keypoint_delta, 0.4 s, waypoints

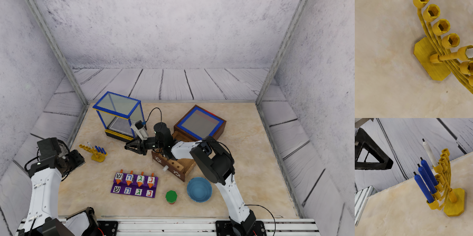R -231 733 458, -99 10 -6, -1 47 88, 23. L -440 743 385, -8 83 55, 79 -28 54, 39. Camera 879, 0 76 65, 100 0 0

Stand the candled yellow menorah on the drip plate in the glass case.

R500500500500497496500502504 L459591451567422541536413611
